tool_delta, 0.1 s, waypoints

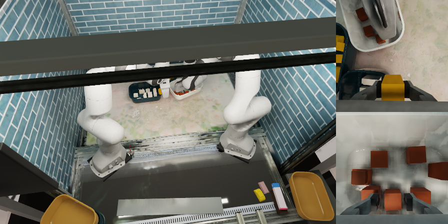R 139 1149 1046, 0 100 0, 88 0 48, 42. L -37 1067 968, -1 100 4, 22 4 -97, 31. Camera 1191, 0 81 59, 100 0 0

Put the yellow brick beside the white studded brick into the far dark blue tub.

R494501479500500500501 L521421517496500500495
